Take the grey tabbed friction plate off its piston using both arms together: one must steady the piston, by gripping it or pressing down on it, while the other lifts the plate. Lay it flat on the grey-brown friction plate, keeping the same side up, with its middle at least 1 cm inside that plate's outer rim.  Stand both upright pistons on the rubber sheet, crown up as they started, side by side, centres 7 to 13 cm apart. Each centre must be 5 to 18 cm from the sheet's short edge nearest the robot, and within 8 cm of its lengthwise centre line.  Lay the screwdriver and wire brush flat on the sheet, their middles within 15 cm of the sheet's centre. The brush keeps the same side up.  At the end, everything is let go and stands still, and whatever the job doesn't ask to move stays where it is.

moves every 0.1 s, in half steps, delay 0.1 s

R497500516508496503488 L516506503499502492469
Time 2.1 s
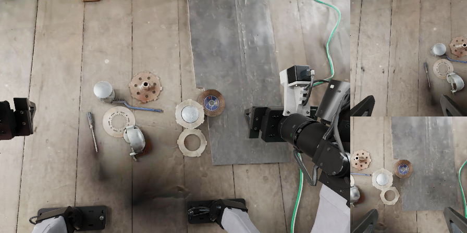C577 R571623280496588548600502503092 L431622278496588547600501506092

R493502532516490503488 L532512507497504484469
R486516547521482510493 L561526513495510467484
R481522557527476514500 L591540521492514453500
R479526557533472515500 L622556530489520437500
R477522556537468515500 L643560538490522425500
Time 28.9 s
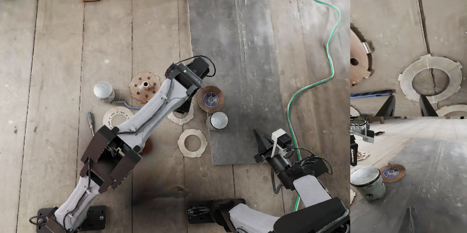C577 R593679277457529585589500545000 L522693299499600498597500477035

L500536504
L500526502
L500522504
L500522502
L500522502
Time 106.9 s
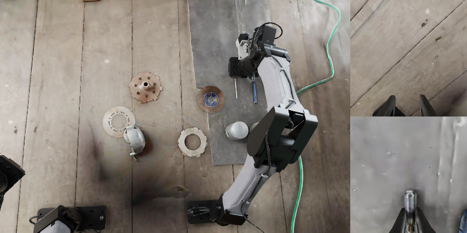C577 R584695335500597523600500503014 L413665244479596519566500575034

R491490509506498504490
R496490506
R498492504
R500492502
R500492502
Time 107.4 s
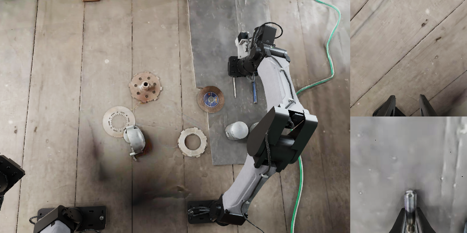C577 R583695336497597525600502504014 L413665244479596519566500575034

R502492502
R502492502
R502492502
R502492502
R502492502
R502492502
R502492502
R500494502
R500494502
R502494502
R502494502
R502494502500500498528
R500494502500500498528
R502494502500500498520
hold
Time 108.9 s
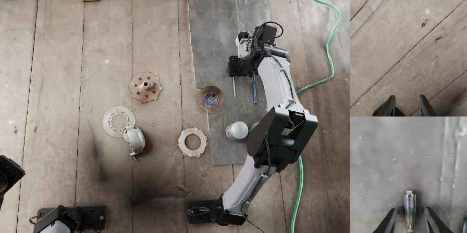C577 R583695337497597526600502504040 L413665244479596519566500575034

R502500496
R500500496
R499488486494500500500
R498474476490500501500
R496440472490500501500
R494412469492500501500
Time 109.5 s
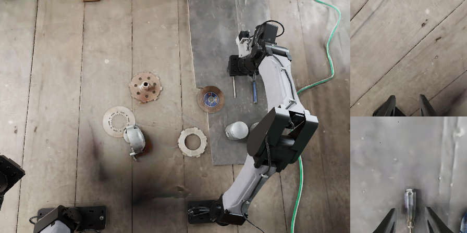C577 R583692336497597524600502504040 L413665244479596519566500575034

R495388467
R495372465500502498500
R496388474506502498500
R498412480506502498500
R497450486
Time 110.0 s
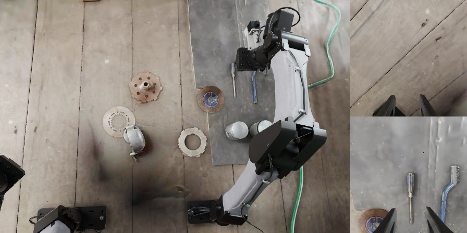C577 R583675334497597526600502504040 L413665244479596519566500575034

R499478488
R497490488
R497490490
R499490492
R498490494
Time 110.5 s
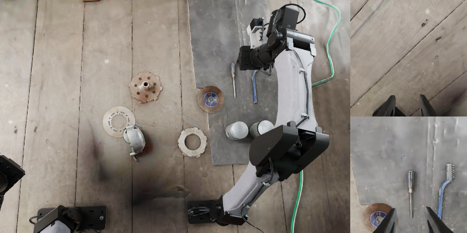C577 R583672333497597526600502504040 L413665244479596519566500575034

R498490494
R498490496
R498490498
R500494498
hold
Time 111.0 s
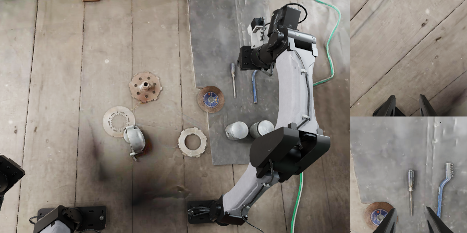C577 R583670333497596526600502504040 L413665244479596519566500575034

R500504498
R500504498
R500504498
R500504500
R500504500
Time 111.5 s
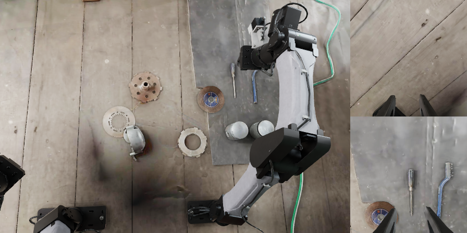C577 R583670333497596527600502503040 L413665244479596519566500575034

R500504500
R500504498
R500504500
R500504500
R500504500
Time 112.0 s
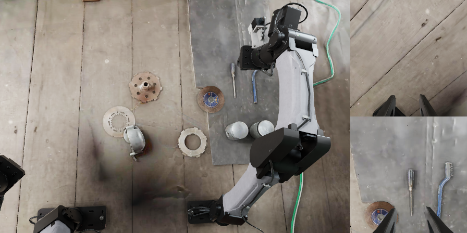C577 R583670333497596527600502503040 L413665244479596519566500575034

R500504500
hold
hold
R498504500
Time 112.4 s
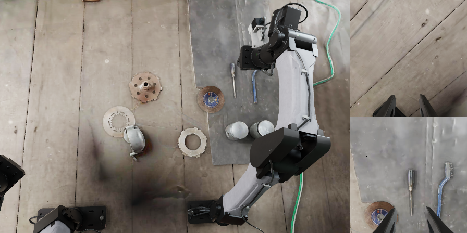C577 R583670333497596527600502503040 L413665244479596519566500575034

done
